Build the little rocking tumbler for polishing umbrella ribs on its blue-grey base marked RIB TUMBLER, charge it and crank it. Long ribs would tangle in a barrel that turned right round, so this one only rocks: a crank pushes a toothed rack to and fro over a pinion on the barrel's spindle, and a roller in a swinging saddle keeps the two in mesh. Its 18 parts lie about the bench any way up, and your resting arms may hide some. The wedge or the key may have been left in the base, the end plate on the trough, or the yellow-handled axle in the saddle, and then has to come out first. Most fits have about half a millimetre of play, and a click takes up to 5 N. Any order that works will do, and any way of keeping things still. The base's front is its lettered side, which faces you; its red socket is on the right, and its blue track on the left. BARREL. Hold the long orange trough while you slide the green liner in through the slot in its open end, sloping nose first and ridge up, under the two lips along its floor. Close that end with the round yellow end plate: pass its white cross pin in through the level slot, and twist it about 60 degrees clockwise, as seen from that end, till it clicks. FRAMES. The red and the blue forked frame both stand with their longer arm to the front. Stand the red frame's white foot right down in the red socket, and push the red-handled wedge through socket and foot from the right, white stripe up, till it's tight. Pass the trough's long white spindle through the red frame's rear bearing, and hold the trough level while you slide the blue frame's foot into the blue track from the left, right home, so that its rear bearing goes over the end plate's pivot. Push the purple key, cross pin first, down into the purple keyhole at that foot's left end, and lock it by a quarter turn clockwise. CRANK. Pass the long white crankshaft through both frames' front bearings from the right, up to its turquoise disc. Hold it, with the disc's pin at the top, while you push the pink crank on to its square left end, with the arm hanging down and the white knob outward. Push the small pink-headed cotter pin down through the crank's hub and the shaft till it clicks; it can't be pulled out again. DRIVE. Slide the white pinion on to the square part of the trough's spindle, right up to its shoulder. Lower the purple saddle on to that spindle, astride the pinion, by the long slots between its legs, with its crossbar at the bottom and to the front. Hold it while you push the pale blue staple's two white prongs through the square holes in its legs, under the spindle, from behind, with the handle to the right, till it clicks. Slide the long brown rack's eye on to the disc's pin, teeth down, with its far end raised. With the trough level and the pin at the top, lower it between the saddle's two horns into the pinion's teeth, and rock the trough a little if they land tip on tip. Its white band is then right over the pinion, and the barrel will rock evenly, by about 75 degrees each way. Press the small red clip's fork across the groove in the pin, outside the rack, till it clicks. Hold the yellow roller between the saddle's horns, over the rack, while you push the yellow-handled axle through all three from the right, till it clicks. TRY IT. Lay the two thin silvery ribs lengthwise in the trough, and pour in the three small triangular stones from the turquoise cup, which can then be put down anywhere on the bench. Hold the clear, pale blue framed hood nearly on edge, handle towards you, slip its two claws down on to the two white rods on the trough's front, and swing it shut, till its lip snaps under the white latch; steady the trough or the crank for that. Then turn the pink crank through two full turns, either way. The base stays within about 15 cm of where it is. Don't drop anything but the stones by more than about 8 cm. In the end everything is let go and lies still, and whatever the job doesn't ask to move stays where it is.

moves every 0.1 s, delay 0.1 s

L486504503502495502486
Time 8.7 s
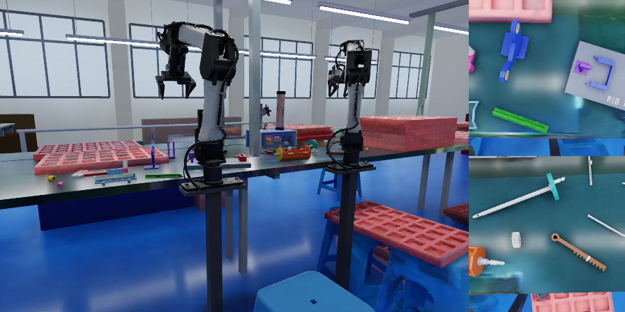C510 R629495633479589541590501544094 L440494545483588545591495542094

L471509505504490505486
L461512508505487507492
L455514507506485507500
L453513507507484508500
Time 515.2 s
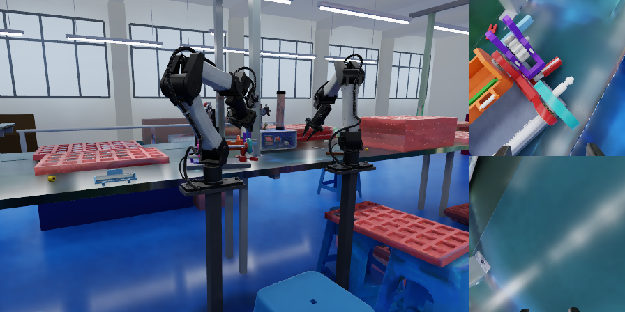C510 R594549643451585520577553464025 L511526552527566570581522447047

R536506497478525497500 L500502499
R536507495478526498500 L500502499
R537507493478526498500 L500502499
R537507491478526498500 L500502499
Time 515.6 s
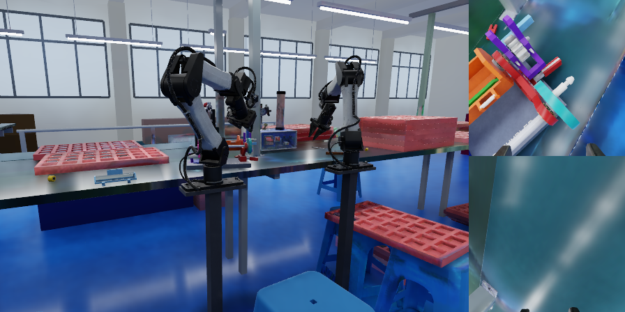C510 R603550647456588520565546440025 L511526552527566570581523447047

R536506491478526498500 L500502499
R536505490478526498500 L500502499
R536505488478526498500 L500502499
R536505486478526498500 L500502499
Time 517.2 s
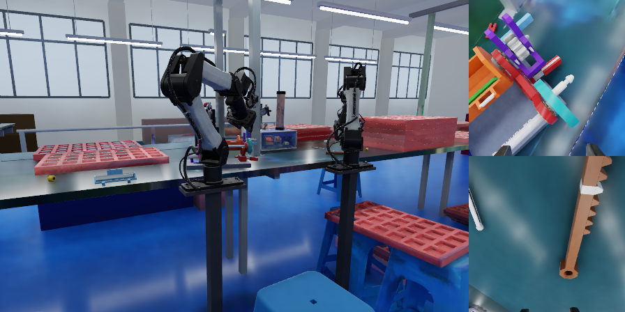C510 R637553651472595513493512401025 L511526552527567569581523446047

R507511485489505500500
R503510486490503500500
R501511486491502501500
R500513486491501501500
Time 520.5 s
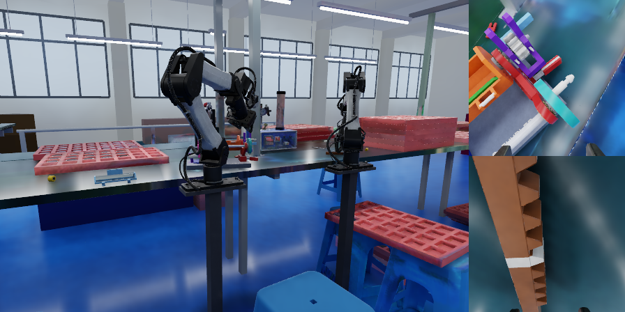C510 R636569644471596502487499401037 L511526552527567569581523447047

R497507510504499500500
R498506510504499500500
R498505510504499500500
R498504512504499499500
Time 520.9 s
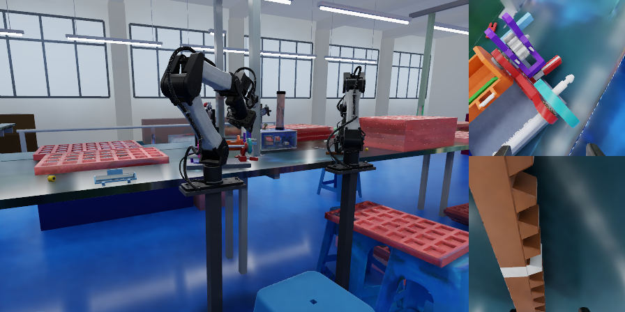C510 R636570644471596502487498401037 L511526552527567569581523447047

R498503512505499499500
R498503512505499499500
R499502510504500500500
R500501507
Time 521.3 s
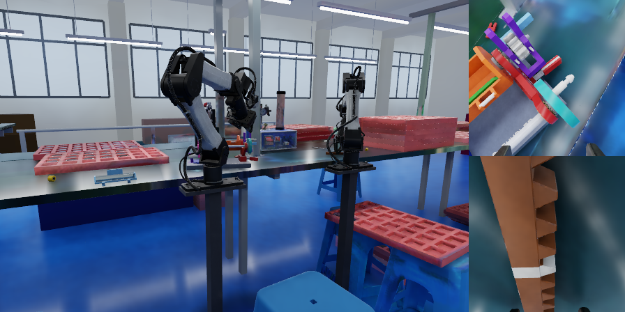C510 R635570646472596504488501401037 L511526552527567569581523447047

R500501504
R500500502
R500499502
hold
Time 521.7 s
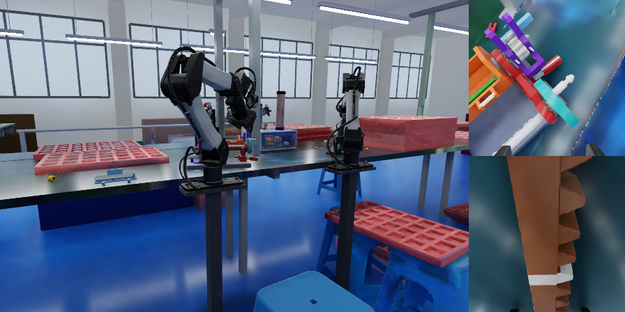C510 R636571647472596505488502401037 L511526552527567569581523447047

hold
R500498500500500500462
R500498500500500500462
R500499500500500500484
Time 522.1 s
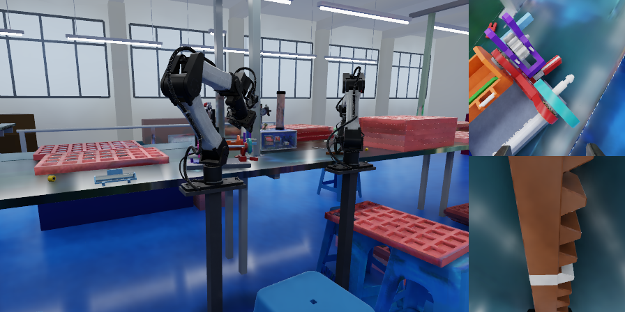C510 R636571647472596505487502401009 L511526552527567569581523447047

R500499500500499500491
R500499500500499500492
R500499500500499500492
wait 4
R499491497499499501492
R498483495498499501492
R496472499501498501492
R494462503504496501492
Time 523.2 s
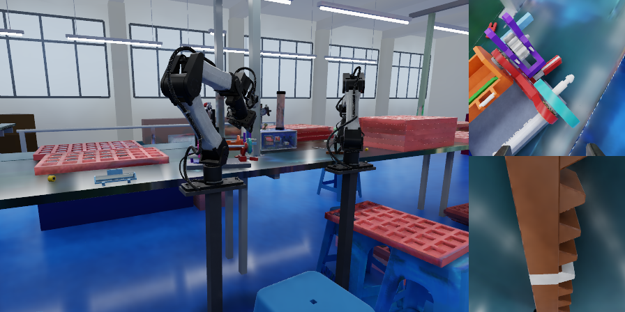C510 R636569647472596504487501401009 L511526552527567569581523447047

R481463505511491502492
R469465506517486503492
R457470505521482505492
R453479506523480506492
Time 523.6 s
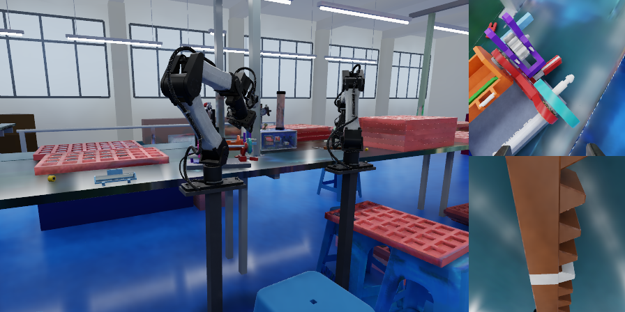C510 R628562647469595509498509400009 L511526552527567569581523447047

R454485508524480506492
R454485509525480506492
R454482509526481506492
R454479510527480507492
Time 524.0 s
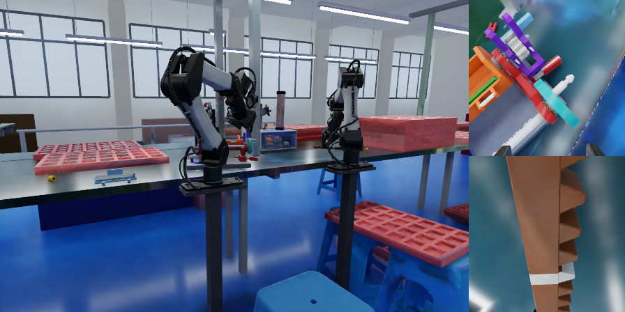C510 R613562644460591515516523404009 L511526552527567569581523447047

R454478508527480508492
R454478506527480508492
R454477502527480508492
R453475500527480509492
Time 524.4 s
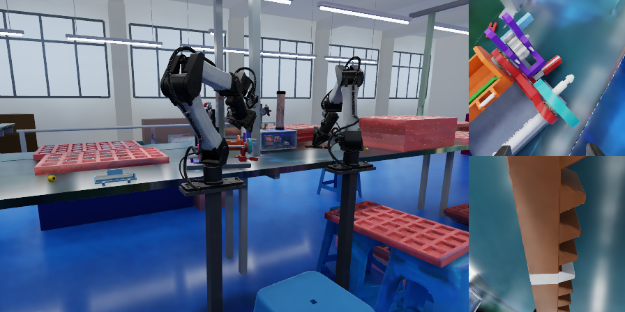C510 R599560642451585521531539413009 L511526552527567569581523447047

R454474499527479509492
R454474498527479510492
R455474496527479511492
R455474494527479511492
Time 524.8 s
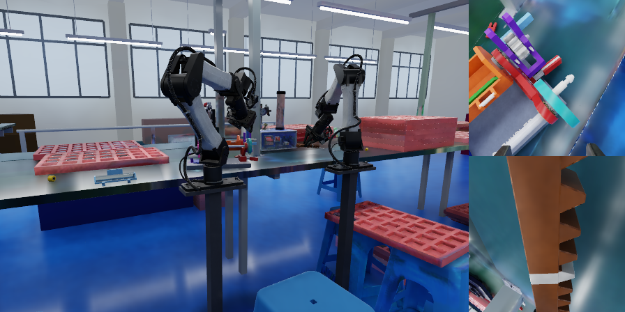C510 R586558637440577522543554428009 L511526552527567569581523447047

R455472493528479512492
R455471492528479512492
R456470490528479513492
R456469489528479513492
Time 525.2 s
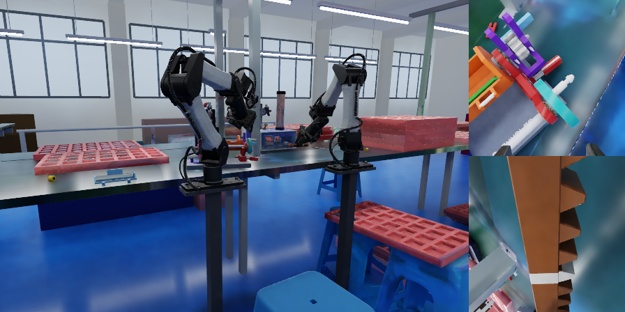C510 R573556630430568520550568446009 L511526552527567569581523447047

R457468487528479514492
R457467485528479515492
R459466483528479516492
R460465481528478516492
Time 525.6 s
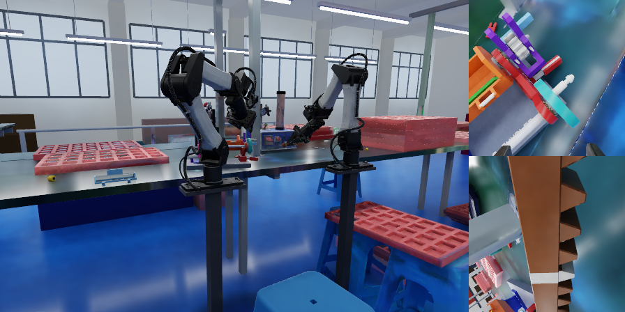C510 R562554622420559515552579467009 L511526552527567569581523447047

R461464479528478517492
R461463477528478518492
R463463473528478518492
R464462471527478519492
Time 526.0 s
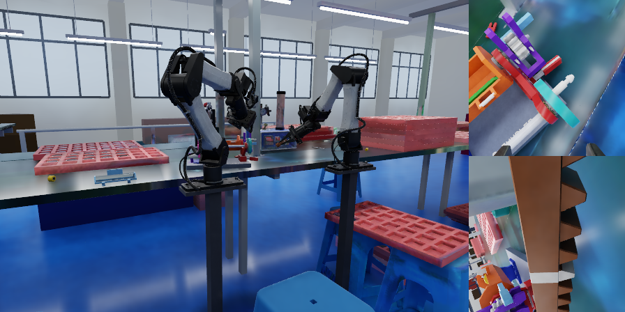C510 R551551613413549505548587489009 L511526552527567569581523447047

R467461469527478520492
R469460468527478521492
R472461465526479521492
R474461463526478522492
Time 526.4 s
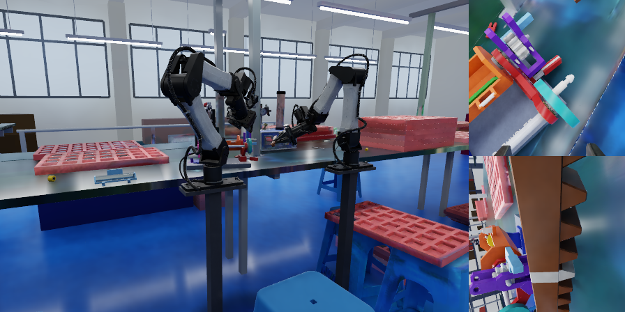C510 R542548602408538493538592509009 L511526552527567569581523447047

R477461461525478522492
R480461460525478523492
R482462459524479523492
R484464458524479523492
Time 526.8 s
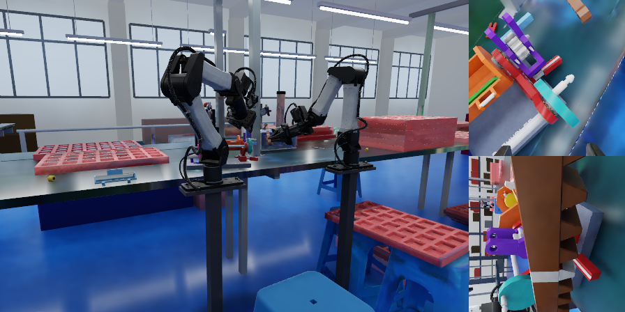C510 R536543589407528478521594528009 L511526552527567569581523447047

R489469471520485520492
R490472474518486519492
R490477476516487517492
R491481477515488515492
